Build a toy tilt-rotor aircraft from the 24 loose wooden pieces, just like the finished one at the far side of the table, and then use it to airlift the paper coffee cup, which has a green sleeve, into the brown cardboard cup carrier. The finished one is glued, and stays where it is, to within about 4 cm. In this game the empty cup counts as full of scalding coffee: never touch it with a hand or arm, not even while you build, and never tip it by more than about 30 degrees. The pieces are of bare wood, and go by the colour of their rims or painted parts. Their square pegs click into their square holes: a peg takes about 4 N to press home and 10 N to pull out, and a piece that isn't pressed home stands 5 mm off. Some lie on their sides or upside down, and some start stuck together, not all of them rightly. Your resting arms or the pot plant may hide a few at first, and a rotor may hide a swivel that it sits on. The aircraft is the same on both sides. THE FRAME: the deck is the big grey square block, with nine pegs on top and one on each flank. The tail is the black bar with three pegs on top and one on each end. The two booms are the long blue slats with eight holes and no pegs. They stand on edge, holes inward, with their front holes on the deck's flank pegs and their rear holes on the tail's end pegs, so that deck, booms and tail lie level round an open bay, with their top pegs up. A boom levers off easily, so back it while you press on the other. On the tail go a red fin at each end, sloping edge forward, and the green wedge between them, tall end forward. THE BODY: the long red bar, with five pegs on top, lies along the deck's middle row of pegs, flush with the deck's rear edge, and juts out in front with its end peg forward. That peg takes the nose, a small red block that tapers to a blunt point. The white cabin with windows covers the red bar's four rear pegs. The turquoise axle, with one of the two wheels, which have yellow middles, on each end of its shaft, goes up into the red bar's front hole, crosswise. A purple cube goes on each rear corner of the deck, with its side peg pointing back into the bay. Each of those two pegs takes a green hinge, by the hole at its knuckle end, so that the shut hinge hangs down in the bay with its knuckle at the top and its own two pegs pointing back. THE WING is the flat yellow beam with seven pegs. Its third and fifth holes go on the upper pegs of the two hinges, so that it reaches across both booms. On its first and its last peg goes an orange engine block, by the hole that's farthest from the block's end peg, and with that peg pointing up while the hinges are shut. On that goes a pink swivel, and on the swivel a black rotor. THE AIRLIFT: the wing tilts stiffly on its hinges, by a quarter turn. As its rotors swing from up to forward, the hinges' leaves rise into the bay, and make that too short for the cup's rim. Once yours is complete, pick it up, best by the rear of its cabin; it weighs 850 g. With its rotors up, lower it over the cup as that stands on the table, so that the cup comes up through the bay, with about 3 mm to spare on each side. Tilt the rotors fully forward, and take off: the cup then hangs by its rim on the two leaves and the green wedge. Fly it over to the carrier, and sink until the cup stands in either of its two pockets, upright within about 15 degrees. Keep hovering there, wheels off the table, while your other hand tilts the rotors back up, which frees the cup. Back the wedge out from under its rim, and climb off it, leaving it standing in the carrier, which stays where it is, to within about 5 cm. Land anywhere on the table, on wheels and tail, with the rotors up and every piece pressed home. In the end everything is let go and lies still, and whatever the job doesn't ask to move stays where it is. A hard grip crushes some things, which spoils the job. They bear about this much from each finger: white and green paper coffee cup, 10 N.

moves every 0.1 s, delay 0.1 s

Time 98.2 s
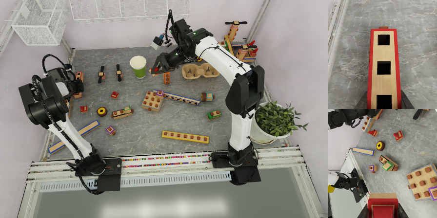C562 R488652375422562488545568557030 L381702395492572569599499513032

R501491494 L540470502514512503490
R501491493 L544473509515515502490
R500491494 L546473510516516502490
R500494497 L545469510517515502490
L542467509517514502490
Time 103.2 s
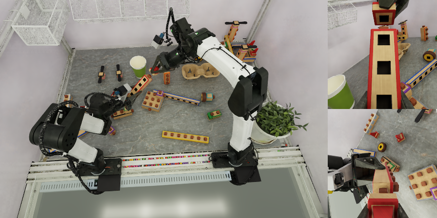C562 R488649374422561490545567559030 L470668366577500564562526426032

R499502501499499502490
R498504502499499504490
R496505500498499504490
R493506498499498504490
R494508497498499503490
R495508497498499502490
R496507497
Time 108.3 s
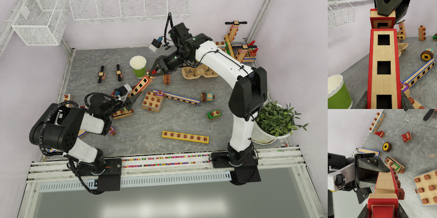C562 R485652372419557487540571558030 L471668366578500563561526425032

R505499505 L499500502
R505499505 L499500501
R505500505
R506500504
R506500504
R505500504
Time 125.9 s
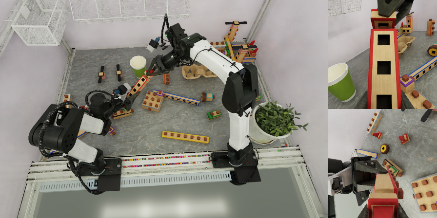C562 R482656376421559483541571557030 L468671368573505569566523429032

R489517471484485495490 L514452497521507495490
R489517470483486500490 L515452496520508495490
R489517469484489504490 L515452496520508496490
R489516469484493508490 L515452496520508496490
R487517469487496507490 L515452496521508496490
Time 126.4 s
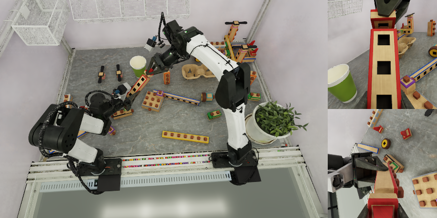C562 R482658376420556477536575555030 L468673368573507568566521428032

R484512469492499506490 L515448496523508495490
R483507470493496500490 L514444498524507494490
R483507472492492494490 L513444499525506494490
R482509472491491493490 L512445500524505494490
R483513472491491494490 L512448499522505495490
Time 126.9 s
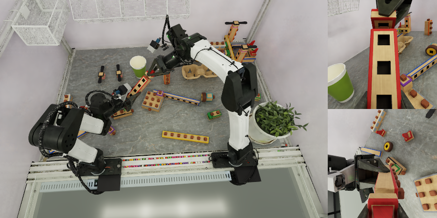C562 R482655376419555480537575555030 L468671368573504568566523428032

R485518471491492495490 L513452498520507495490
R485519471491492496490 L514453498520507495490
R484519471491492496490 L514453498520507495490
R485519471491492496490 L513453498520507495490
R484519471491492496490 L513453498520507495490
R485519471491492496490 L514453498520507495490
R485520470493492495490 L514453498520507495490
R484521469495492494490 L514453498520507495490
R485521469495492494490 L514453498520507495490
R485520469494492494490 L514452497520507495490
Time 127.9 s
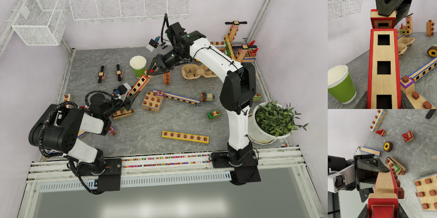C562 R482656376419556481538574555030 L468671368573505568566523428032

R485519470493494498490 L514451498521507495490
R485519471492495501490 L514451498521507495490
R484519470494496499490 L514451498521507495490
R483518470495496495490 L513450498521506495490
R483518470494494490490 L513450498522506495490
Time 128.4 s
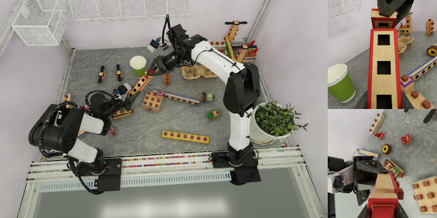C562 R482656376417554485537573557030 L468672368573506568565522428032

R484518470494492487490 L513450498522506495490
R486518470490489487490 L514449497522507495490
R488519470486486489490 L514451497521507495490
R488520470483485495490 L514453497520507495490
R489520469482486499490 L514453497520507495490
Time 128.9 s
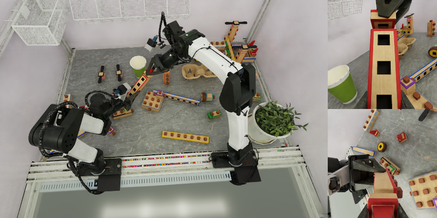C562 R482655376424562483542568559030 L468671368572504569567523429032

R489520468483489504490 L515453496520508496490
R488519468483492507490 L515453496520508496490
R486519468487495506490 L515453496520508496490
R484514468491498505490 L515449496522508495490
R484510468492495500490 L514445497524507494490
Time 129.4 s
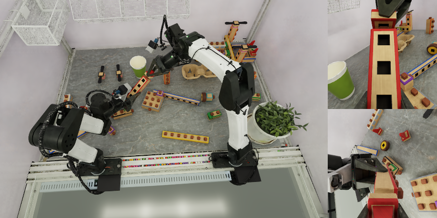C562 R483658376419556482538573557030 L468673367573508567565521427032

R483510469491492494490 L514444498524506494490
R483511470490491493490 L513444499524506494490
R483514470490491494490 L513447499523506494490
R484517469490491496490 L513450498521506495490
R484518469490491496490 L513451498521506495490
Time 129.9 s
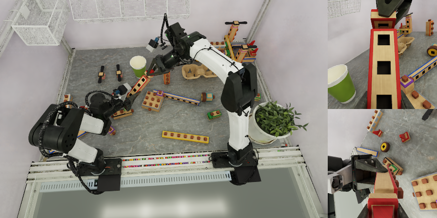C562 R482656375420557483539572557030 L468671368573505568565523428032

R484518470490491496490 L513451498521506495490
R484518470490491496490 L513451498521506495490
R484518470490491496490 L513451498521506495490
R484518470491491496490 L513451498521506495490
R484517470489491498490 L513451498521506495490
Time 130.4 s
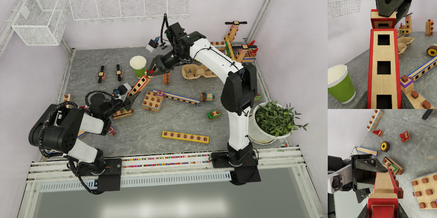C562 R483656375420558482539572557030 L468671368574505568565523428032

R484517471487491499490 L513451498521506495490
R484517471487491499490 L513451498521506495490
R484517471487491499490 L513451498521506495490
R484517471487493503490 L513451498521506495490
R484517472487495506490 L513451498521506495490
R484517471489495503490 L513451498521506495490
R483514470492496499490 L513448498522506494490
R483513469492493493490 L514446498523507494490
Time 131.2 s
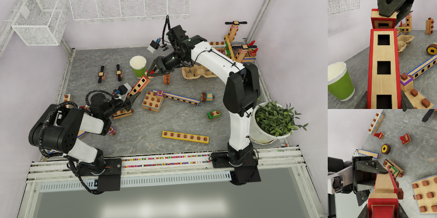C562 R482657376417554484538574556030 L468673368573507568566521428032

R484513469492491490490 L514446498523507494490
R486513470490488489490 L514446498523507494490
R487516470487485491490 L514449498522507495490
R488519470484485495490 L514452497520507495490
R489519469482486499490 L514453497520507495490
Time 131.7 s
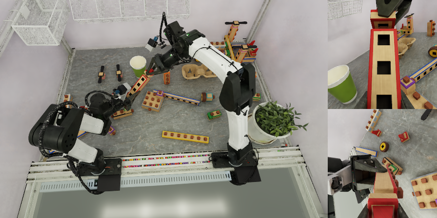C562 R482655376422560481541571557030 L468671368572504569566523429032

R489518469483489504490 L515453496520508495490
R488518469483492507490 L515453496520508495490
R486519468486495507490 L515453496520508495490
R484516468491498505490 L515451496521508495490
R484512469492496499490 L514447497523507495490
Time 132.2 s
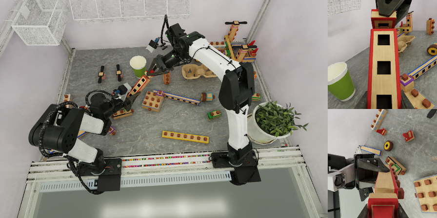C562 R483657375417552480535576555030 L468673367574507567565521427032

R483511470491493493490 L513446498523506494490
R483512471491491492490 L512446499523505494490
R483514471491491493490 L512448499522505495490
R484518470491491495490 L513451498521506495490
R484519470490491496490 L513452498520506495490
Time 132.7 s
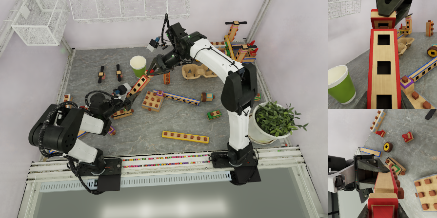C562 R483655375419555481537575555030 L468671368574504568565523428032

R484519470490491496490 L513452498520506495490
R484519470490491496490 L513452498520506495490
R484519471490492496490 L513452498520506495490
R484519471490492496490 L513452498520506495490
R491512478492493497490 L512459497518506496490
R496506484494495498490 L511464497516506496490
R500501488495496499490 L511468496514506497490
R502498492496497499490 L510471496513505497490
R504496495497498500490 L509474496512505497490
R505494498498498500490 L508476497511504497490
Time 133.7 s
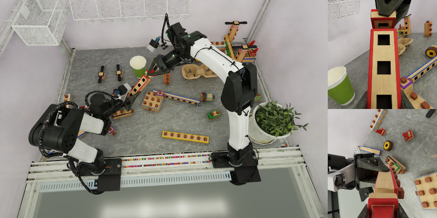C562 R483655375419555480537575555030 L469670367574503567564523427032

R504496499 L508478497510504498490
R505496499 L506482497508504498490
R505498498 L505488498505503499490
R505498498 L504493498504503499490
R505496498498498500490 L503497499502502500490
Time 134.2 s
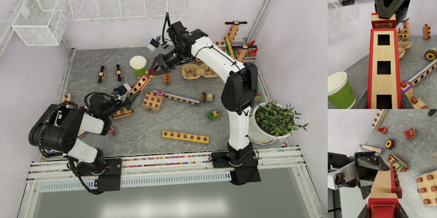C562 R484653373419554477536576554030 L470668366576500565563526426032

R506496500 L501501500500501500490
R507497502 L500503501
R506497504 L500504502
R505498505 L500504502
R504497505 L500504502
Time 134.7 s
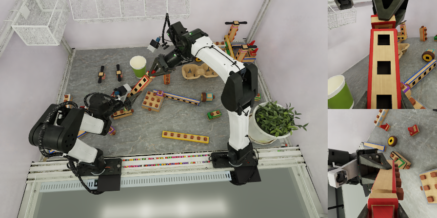C562 R485653372420554475535576554030 L470668366577499563561526425032

R504497505 L499504502
R504497505 L499504502
R503498504 L499504502
R502498503 L499504502
R502498503 L499504502
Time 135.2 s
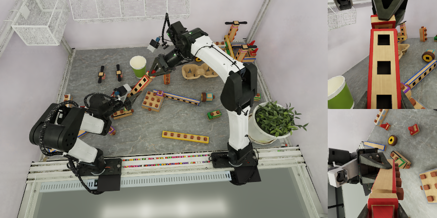C562 R485653372420555475535576554030 L470667366577499563561527426032

R502498503 L499504502
R502498503 L500504502
R502498503 L499504502
R502499502 L499504501
R501499502 L499504501
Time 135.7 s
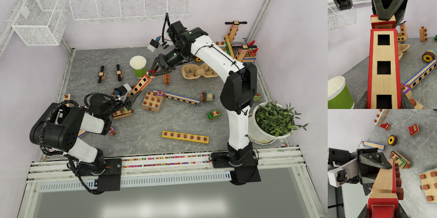C562 R485653372420555475535576554030 L471667366577499563561527426032

R501499502 L499504500
R501499502 L499504500
R501499502 L499504500
L500504500
L500504499
L500504499
L500504499
L500504499
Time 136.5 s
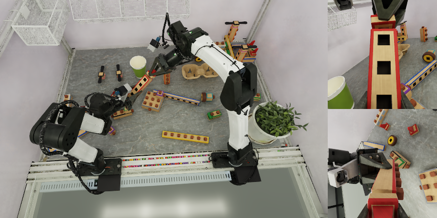C562 R486653373420555476536576554030 L471668366577500564562526426032

R498499499 L500502499
R495499495
R495499495 L501499498
R496499496 L501499498
R496499496 L501499498
R497499497 L501499498
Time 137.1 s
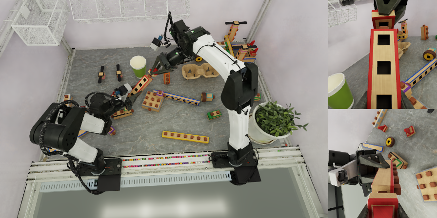C562 R486653374420555476536576554030 L470669366577501564562526426032

R498499498
hold
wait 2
R499499500503502500490
R499499500505504499490
R499500499507505498490
